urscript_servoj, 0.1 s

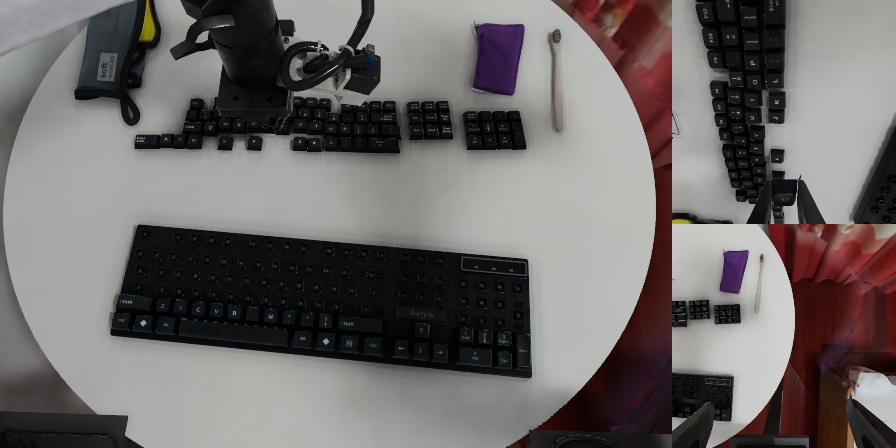R joints -13 79 98 -84 -7 -10, 280 -354 295, 45 2 -89, -1 -100 -3, 92. L joints -33 121 104 -69 0 57, 360 75 87, 8 -4 -100, -100 0 -8, 16. Camera 26 -13 535, 42 3 -91, 3 -100 -2
servoj([-0.2296, 1.3701, 1.7131, -1.4645, -0.1141, -0.1826]) # right
rq_move(0) # right
servoj([-0.5846, 2.1150, 1.8222, -1.1960, -0.0011, 0.9944]) # left
rq_move(209) # left

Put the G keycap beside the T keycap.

servoj([-0.5354, 2.2162, 1.9404, -1.2653, 0.0047, 1.0514]) # left
rq_move(218) # left
